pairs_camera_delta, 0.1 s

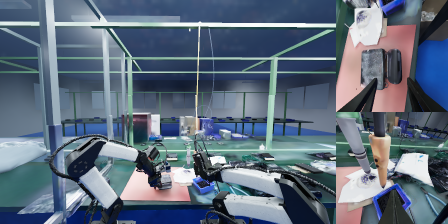R 228 366 683, 22 30 93, 97 -11 -19, 0. L -48 433 632, 49 81 32, 14 29 -95, 60. Camera 562, 0 -100 -6

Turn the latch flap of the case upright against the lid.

R: position x=-6 y=-30 z=+4 rotation rx=+6.6 ry=-0.6 rz=+5.4 | L: position x=+4 y=-14 z=+8 rotation rx=+17.0 ry=-2.4 rz=-0.4 grip=-1
